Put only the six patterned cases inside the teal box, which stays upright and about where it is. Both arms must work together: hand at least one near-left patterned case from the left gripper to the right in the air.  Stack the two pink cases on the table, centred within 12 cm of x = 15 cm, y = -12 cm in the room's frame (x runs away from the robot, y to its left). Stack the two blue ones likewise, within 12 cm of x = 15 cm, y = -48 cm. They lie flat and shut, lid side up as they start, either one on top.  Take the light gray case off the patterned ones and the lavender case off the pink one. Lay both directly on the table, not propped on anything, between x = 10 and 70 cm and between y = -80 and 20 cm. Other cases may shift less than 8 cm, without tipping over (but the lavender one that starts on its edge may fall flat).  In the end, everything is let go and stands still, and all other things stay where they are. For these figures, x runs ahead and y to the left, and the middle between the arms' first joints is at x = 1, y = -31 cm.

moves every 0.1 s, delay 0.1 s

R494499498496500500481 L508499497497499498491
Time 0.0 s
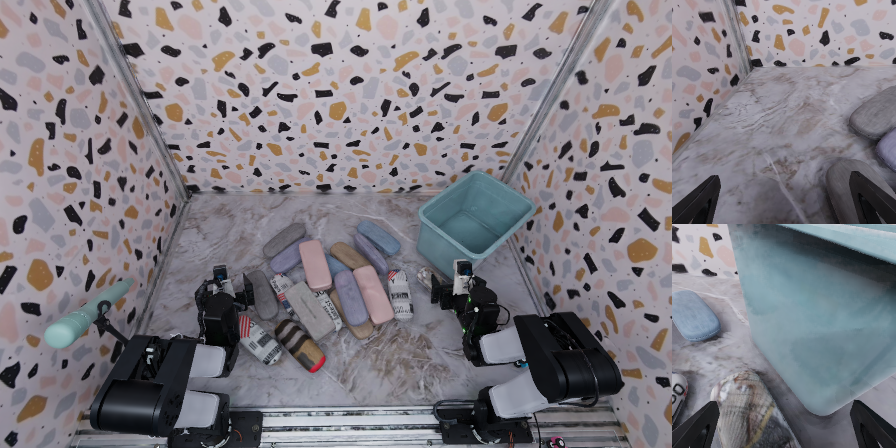C550 R587704371498531595600491505095 L431699365474525593596510525096

R488498496491501500481 L515498494495498496491
R475493493484501501490 L530493487490495491495
R468489492477503502500 L539491482485491487500
R462496485467505502500 L549493473477486484500
R462508476457508501500 L550504463469482483500
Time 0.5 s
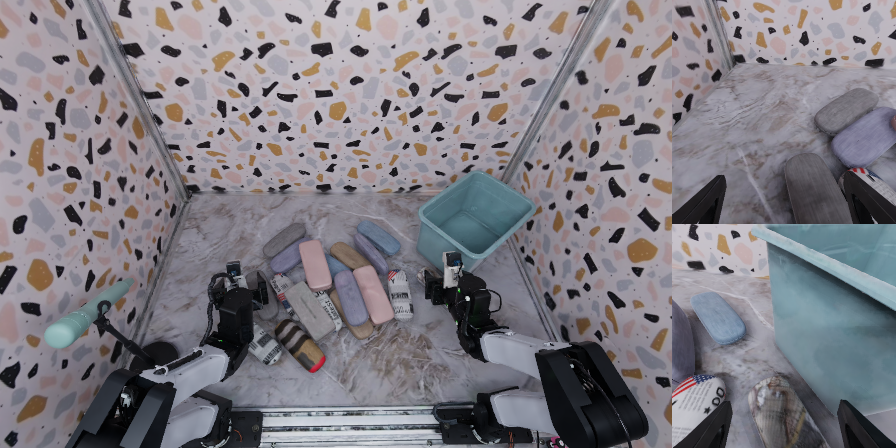C550 R574696372493542590599495510077 L449691363481534592598499520087

R463517468450509499500 L548513454463479484500
R466518463448510497500 L548513448461477485500
R472522463451510496500 L551507445461476484500
R476523463455510495500 L552501443462476484500
R491530472467508496500 L549500443463476484500
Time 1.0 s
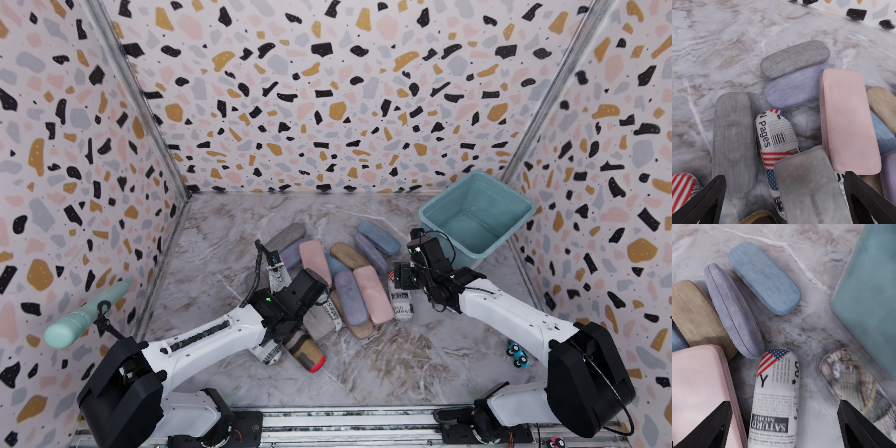C550 R553696367494582557600501508077 L480689352485571569593486535087

R500533483479506497500 L542501443463477485500
R506530490488505498500 L519517461472482492500
R504523498494503499500 L499530479481487497500
R503514499497502499500 L485534489488491502500
R503508501 L485529497492494503500
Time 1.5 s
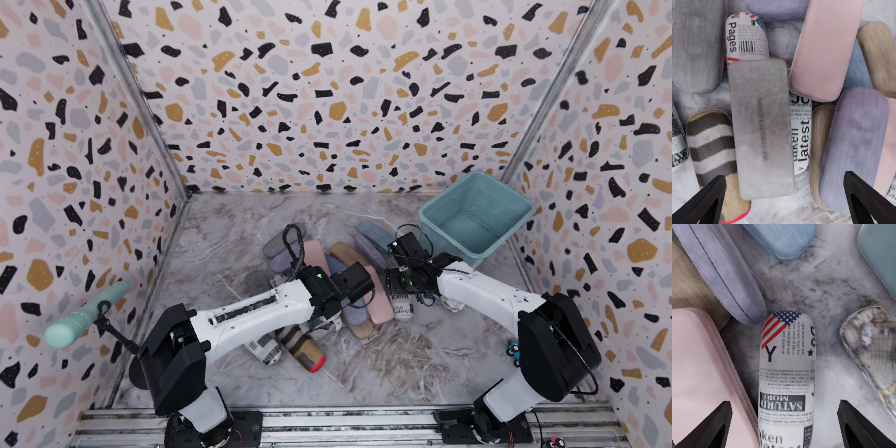C550 R552706363499591542600499504077 L492694341487590542583486554087

R501503501 L491517500496497503500
R501502501 L495509500498498502500
R502503500 L495506499498499502500
R502503500 L493505498498499503500
R502503500 L492505497498499504500
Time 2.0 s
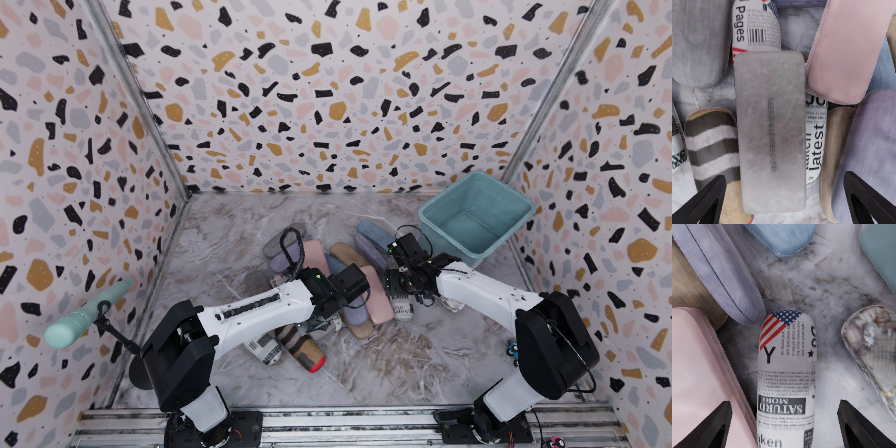C550 R552706364499591542600499504077 L492697342489591541582485555087

R502503500 L492505497498499504500
R502503500 L491505497498499504500
R502503500 L491505497498499504500
R502503500 L491504497498499504500
R502503500 L492503497498499504500
R502503500 L492503497498499504500
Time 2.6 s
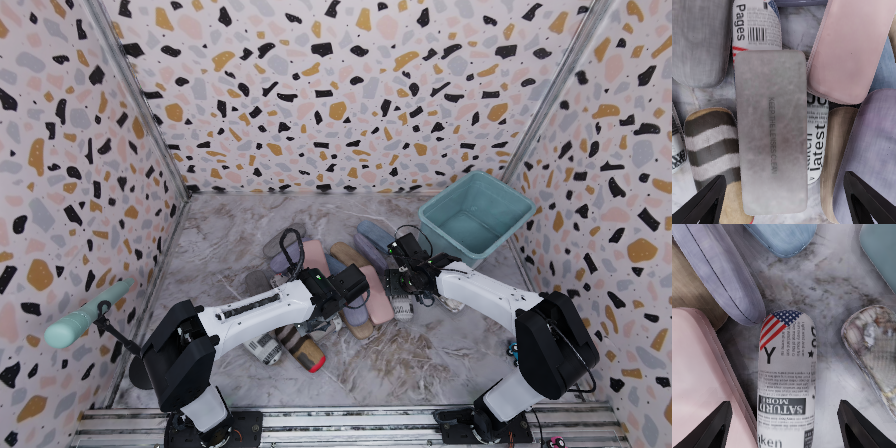C550 R552706364499591542600499504077 L492697342488591541582486555087

R502502500 L492504497498499504500
R502501500 L492503497498499504500
L492503497498499504500
L492503497498499504500
L492503497498499504500
L492503498498499504500
L493503498498499504500
L493503498498499504500
L493503498498499504500
L493503498498499504500
L493502497498499504500
L494502498499499503500
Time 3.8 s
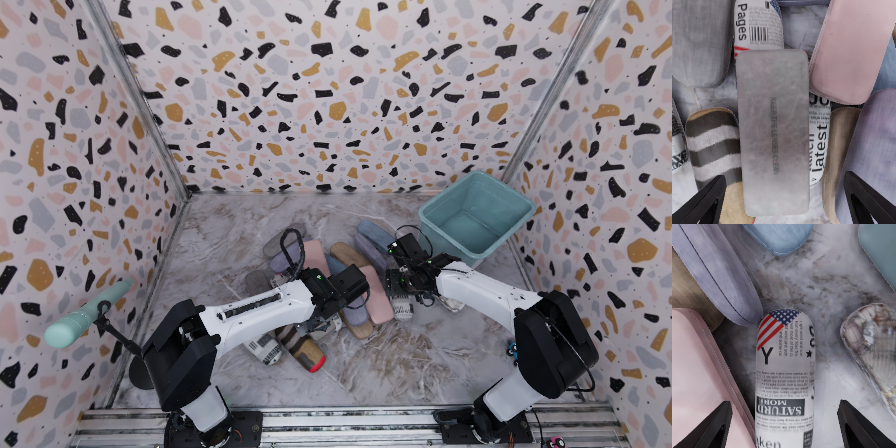C550 R553706364499591542600499503077 L492698342487591540582488556087

L495500499
L495500499
L495500499
R501507503500501501500 L494506502
R503513506 L494512505501498502500
R503521510501500502500 L493520508501497502500
R501524513 L494525511502498502500
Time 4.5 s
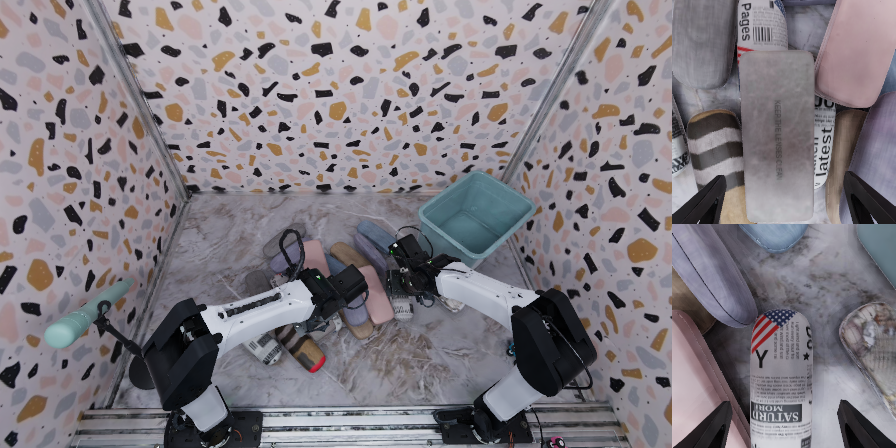C550 R555710364500591541600499501077 L490701342486591539581488557087

R497523516503498503500 L494526513502498501500
R494521518503497503500 L495524515
R493518517503497502500 L496520514
R495517514502497501500 L498518513
R495512511502497501500 L498514510
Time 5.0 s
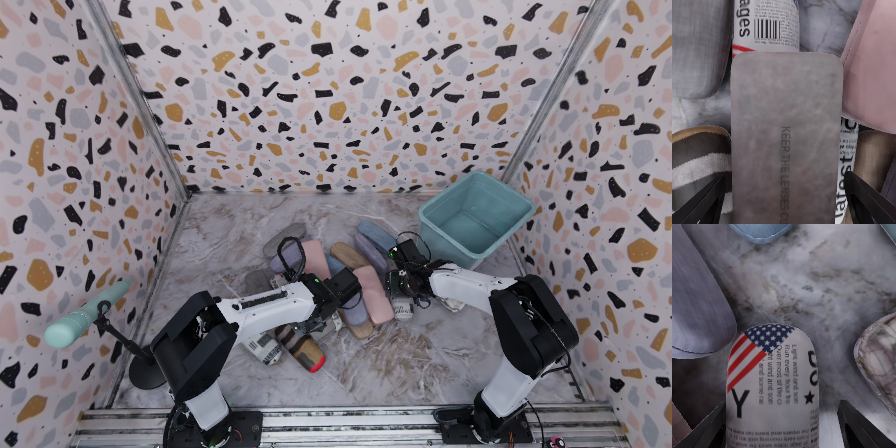C550 R555720369500591541600501500077 L488710346485591539580488559087

R495509509502497501500 L498511508
R495507505501497501500 L498507505
R495505502500496501500 L498504503
R495503500500496500460 L498503501500501502460
R495503499500496500460 L497503501500501503460
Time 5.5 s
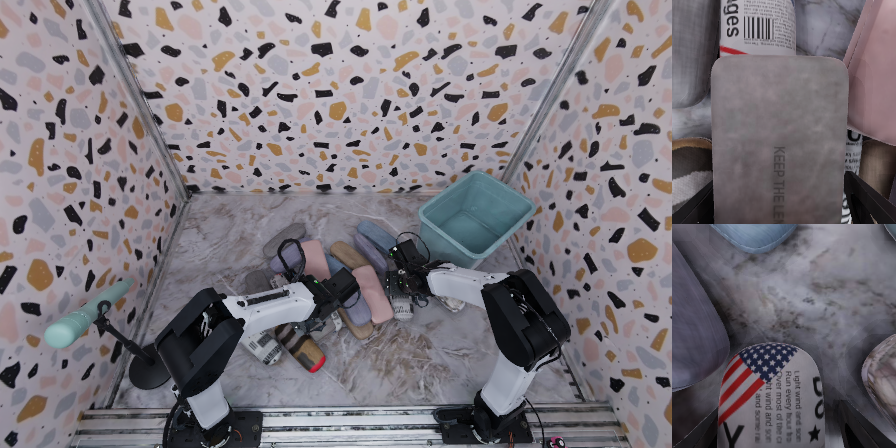C550 R555721372499590544600502500061 L488712348486591540580487559068

R496503498499497500460 L496503500500501503460
R497503498499497500460 L497503500500501503460
R497503498499497500460 L497503500500501503460
R496503498499497500490 L497503501
R501493498499497500490 L492492498
R506482498499497500490 L488481495
R515461498499497500490 L479461492
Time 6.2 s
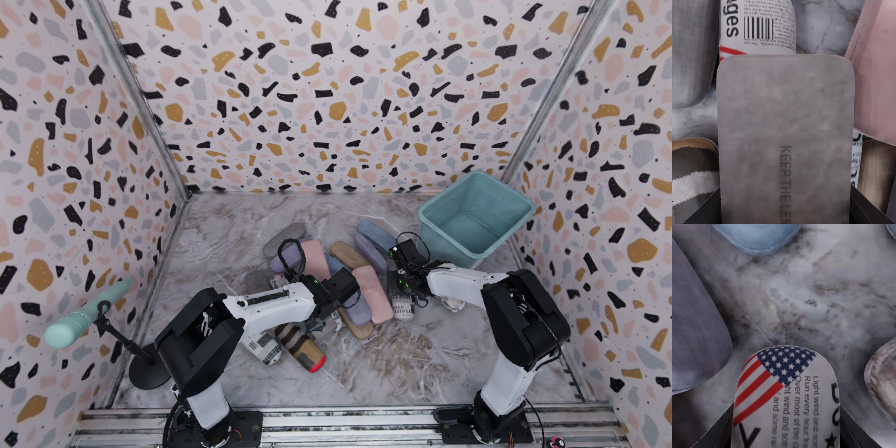C550 R555722372498590543600502500061 L488712347485591539580488559068

R522439499 L472442490
R516416505504502502490 L460451514501502501490
R509404507506506503490 L451471536499503502490
R508407505504511503490 L443495551496505505490
R514413503502516503490 L447504556495509505490
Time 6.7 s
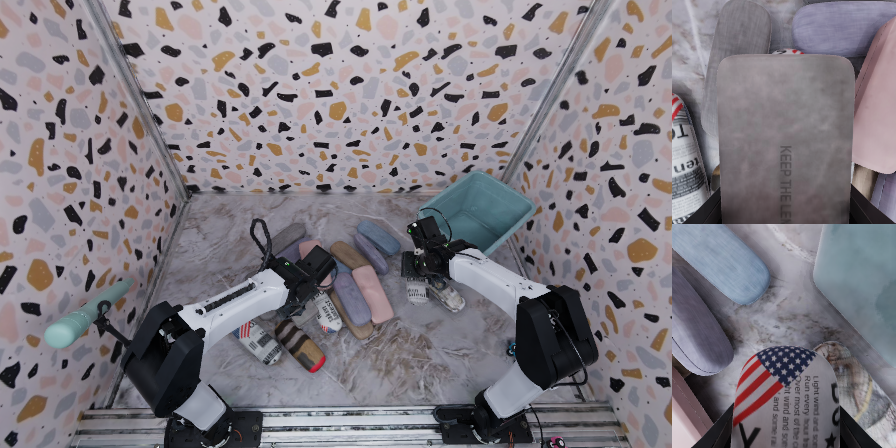C550 R562695376499588547600505493061 L470700355481591537577490563068

R526422507501522503490 L456504561497512503490
R536426512501526504490 L459501566499513502490
R549443522500528504490 L459499568500513501490
R555459529499528504490 L458499568500513502490
R560481534498527504490 L456500567500512502490
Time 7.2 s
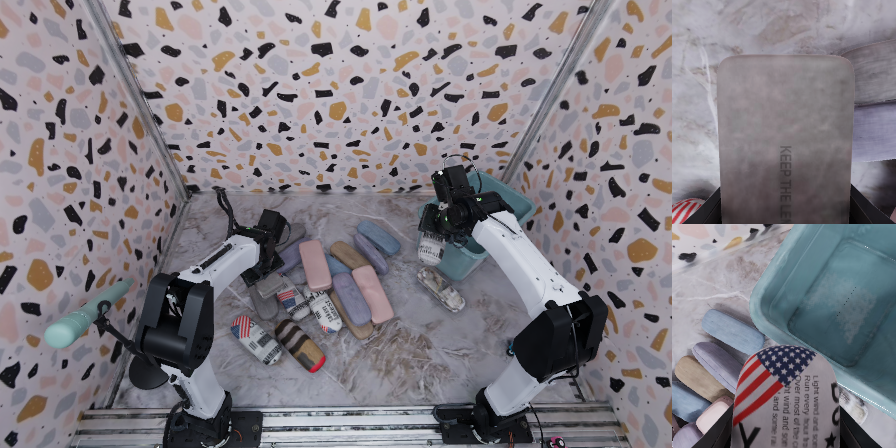C550 R575666387508585552592514463061 L448705378481593530580497560068

R560492537499525505490 L455501566500512502490
R559503540500522505490 L454501565499511502490
R557507543502520505490 L454501564499511502490
R553515544502517505490 L469513544498509502490
R549520545503515505490 L484527524498508502490
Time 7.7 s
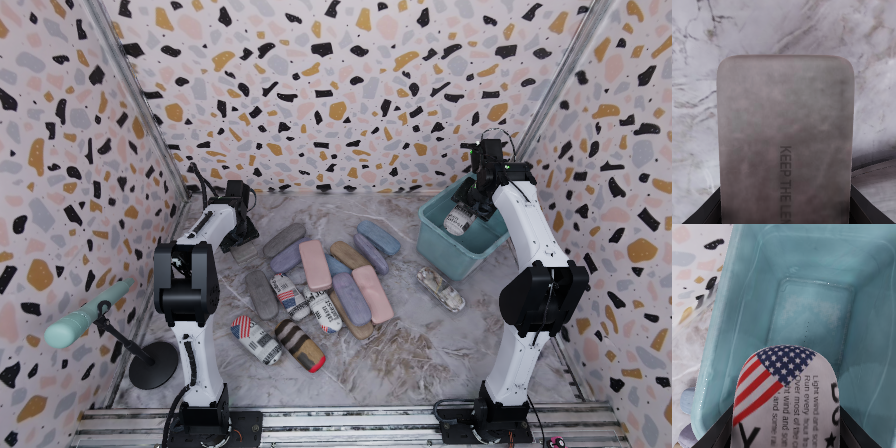C550 R602669405521586546574517435061 L427709405481593530584499555068

R530533536502509504490 L497529506498507501490
R513545527501505503490 L505524506500506500490
R499550521501501502490 L504513507502504500490
R493551524503500502490 L503505509503503500490
R493552528504500501490 L503501508503502500490
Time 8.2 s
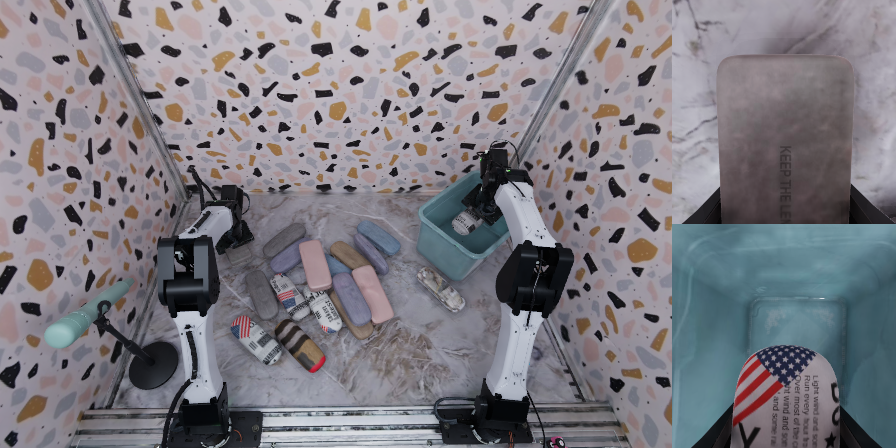C550 R613690413523589539565515426061 L426717404482595527586502551068

R492553529504500501490 L503501506503502500490
R492546527504499501490 L503502505
R492540524504499500490 L503502504
R492527521505499500490 L503500505
R492518519505499500490 L503499505
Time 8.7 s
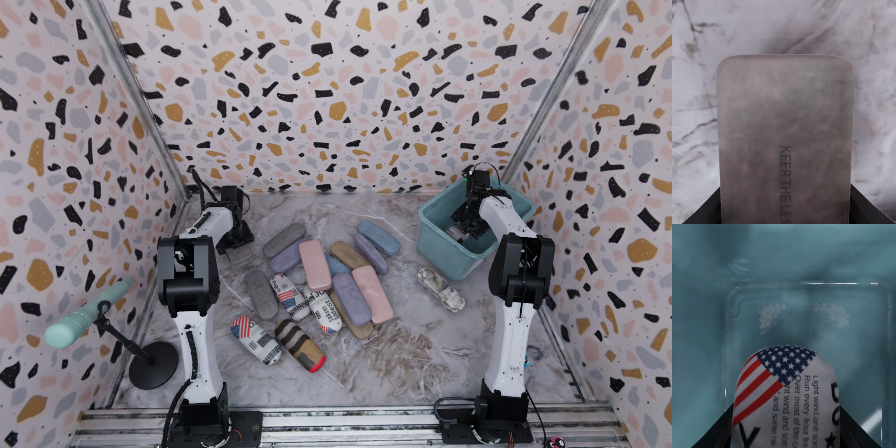C550 R613712418523590537564514425061 L426718405482594528586501551068

R492507515505499500490 L503499505
R492501511504498500490 L503499505
R492497509503498500490 L503499505
R492497507503498500490 L503499505
R491498506 L503499505
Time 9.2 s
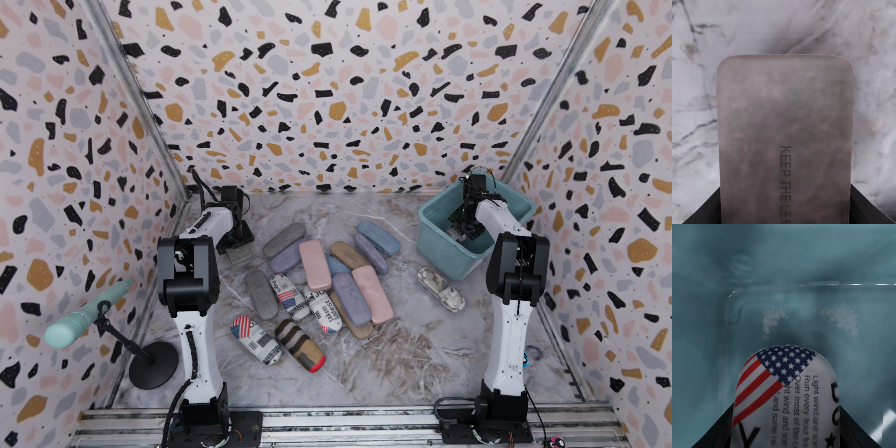C550 R613714420523589539564516425061 L426718405482594528586501551068

R492498506 L503499505
R492497505 L503499504
R491497505 L502499503
R492497505 L502500502
R491496505
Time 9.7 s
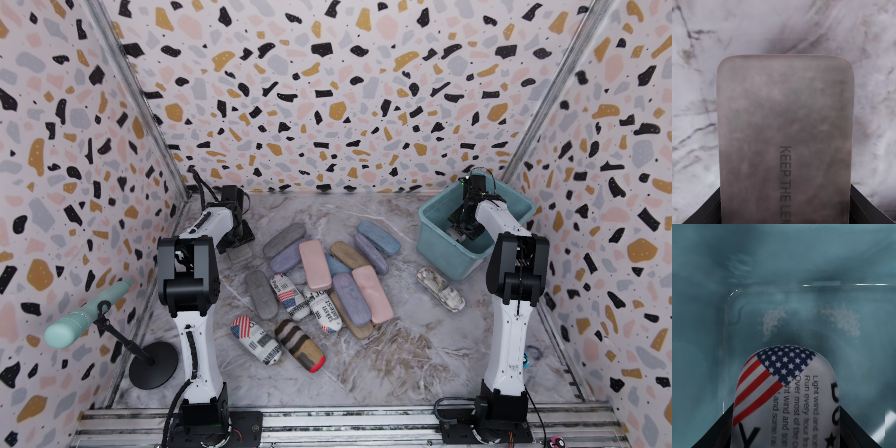C550 R613715421523589539564516425061 L426717406482594530586500550068

R492495506
R491496505
R491495506
R491495506
R492495505
R492495506
R492496506
R492495506
R492495506
R492495505
R491495506
R491496506
R491496506
R492495506
R491495506
R491502508 L500506499
R490508510501498500490 L500513499
R489514511 L500517499499500500490
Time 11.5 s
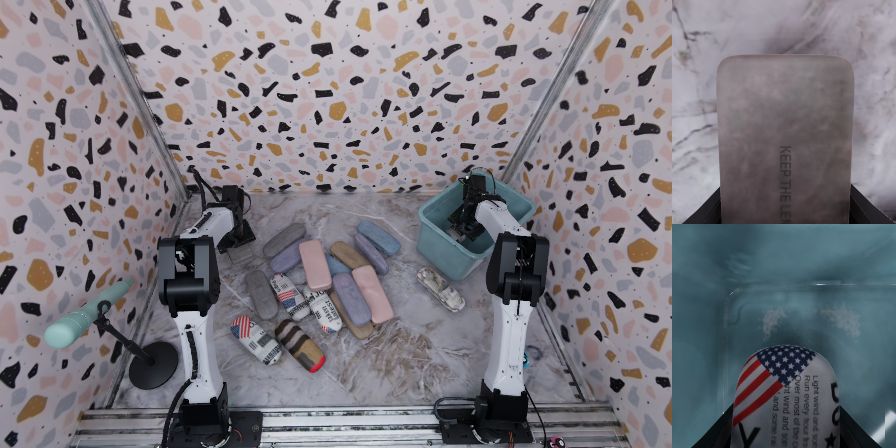C550 R613716421523589539564516425061 L427719406482594530587500550068

R489517512 L500518500
R489507512502499500514 L500511501500499500524
R491498512504499499514 L500507500500499500524
R492498510503499500513 L500506499499499500521
R493500507 L500505498
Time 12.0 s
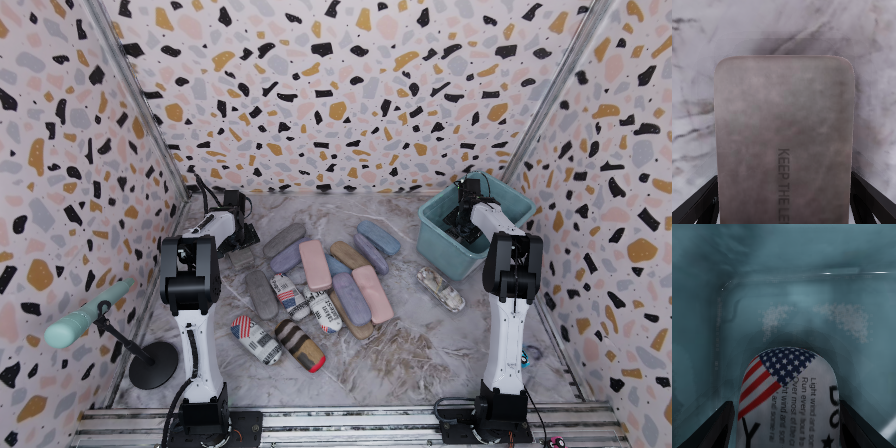C550 R612720422523589539564516425074 L427722406482594530587500550091

R493500506 L500504498
R493500506 L500504498
R493499507 L500504498
R493499506 L500504498
R493488504 L501494497
R494477501502498500500 L501483496
R494456495503497500500 L503463493
R494435491504497500500 L503443492
R495413488506497500500 L502427495504499502500
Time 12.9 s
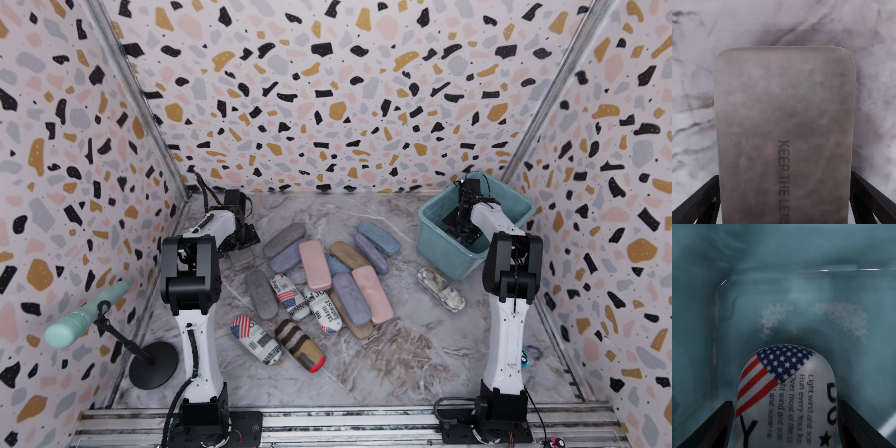C550 R612718420523590537564515424074 L428719405483595527587502549091

R495400487508496500500 L501417495509499504500
R496398485508496499500 L499424495511499505500
R495404481506495500500 L497437495510498506500
R486417472503492499510 L496458497507498505500
R478427464501489499510 L495473497504498503500
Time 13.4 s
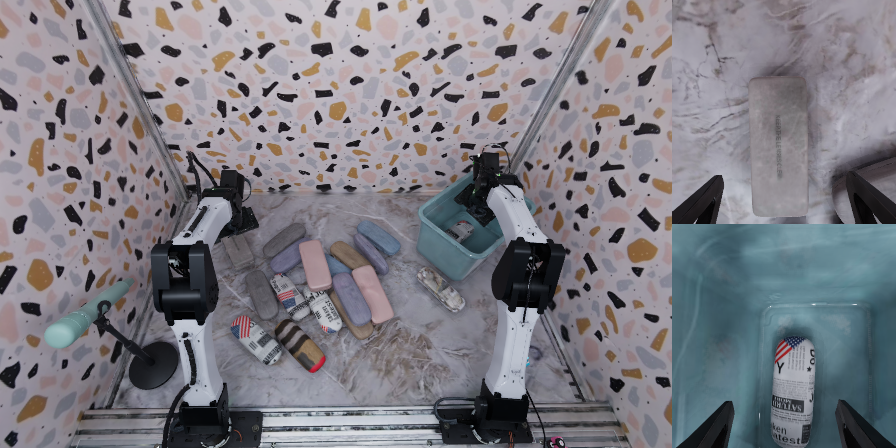C550 R611685417523586546565522427078 L429699405480591535588501548091

R459449452499482498505 L495479497503498502500
R442465446499476497500 L495479498504498502500
R426481442498470496500 L495478499504498502500
R423485450501468496500 L496478499504498502500
R427487455503469497500 L496478499504498502500
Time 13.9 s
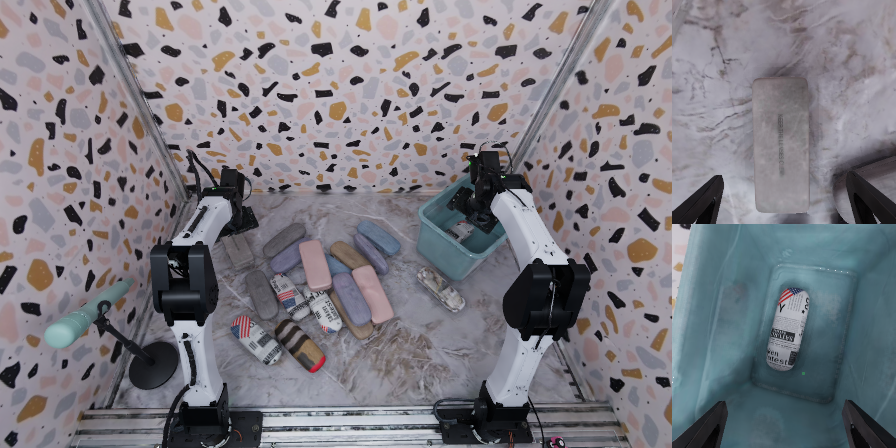C550 R592676395514589544582515444083 L429700405479591535588502548091

R431488456504470497500 L496478499504498501500
R432489455504470497500 L496478499504498501500
R432490454504470497500 L496479499504498501500
R432492453503471498500 L496478499504498501500
R433495452503472498500 L496478500505498501500
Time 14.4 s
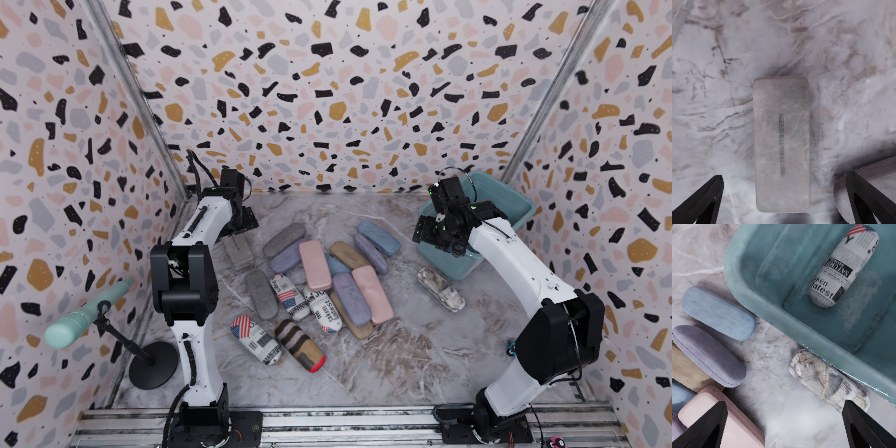C550 R564678376501589545597510478083 L429700404479591535588502548091

R434498452502472497500 L496478500505498501500
R436501451502472497500 L496478500505498501500
R438502451502473497500 L496478500505498501500
R439504451502474497500 L496478500505498501500
R439504452503474498500 L496480500504498501500
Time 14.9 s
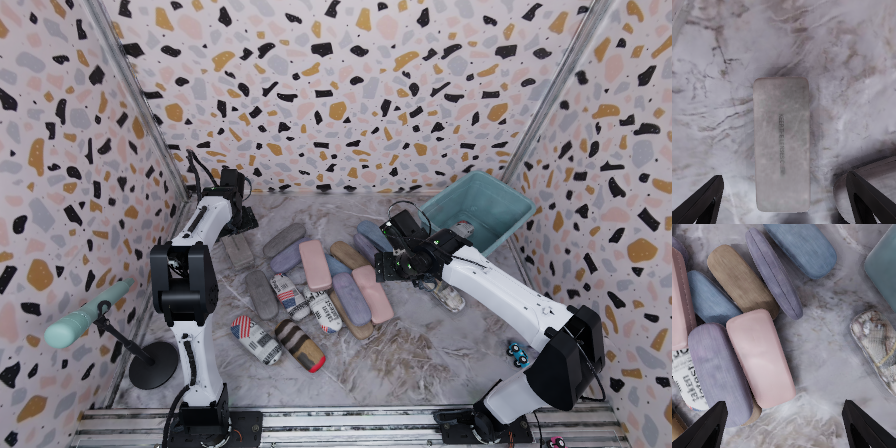C550 R537683355489591540599506515083 L429698405479591535588502548091

R439506452503475498500 L497484500503498501500
R440511453502475498500 L498491500
R439516454501475497500 L498497499
R439521454500475496500 L499498499
R437520454500475496500 L499498499
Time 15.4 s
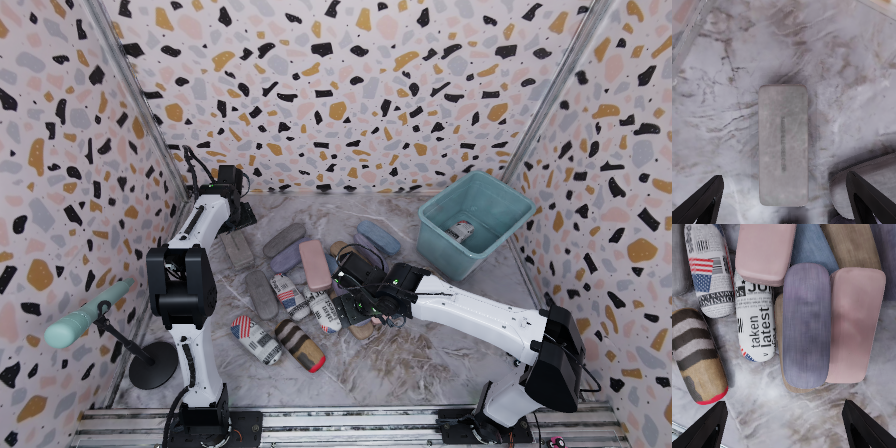C550 R513690334480592533588502548083 L428695405478590538587501549091

R435516455501474498500 L499498499
R433513456501474500500 L499498500
R448519473501481502500 L499498500
R461526489500487502500 L499498500
R476523500500493503500 L499498500
